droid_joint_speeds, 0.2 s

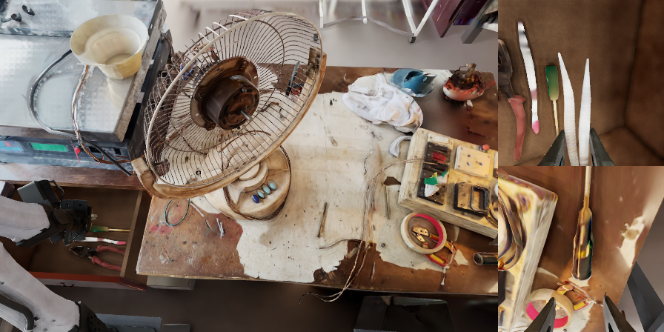R joints -44 85 55 -56 -6 41, 200 -474 310, 13 3 -99, -99 -9 -14, 43. L joints 34 119 38 13 6 -59, 292 487 132, 38 13 -92, 92 1 38, 21. Camera 58 3 960, 44 5 -89, 5 -100 -3

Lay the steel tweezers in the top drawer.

[-0.01, 0.01, -0.01, 0.01, 0.00, -0.01, 0.52, 0.20, 0.79, 0.44, 0.49, -0.11, 0.17, 1.00]
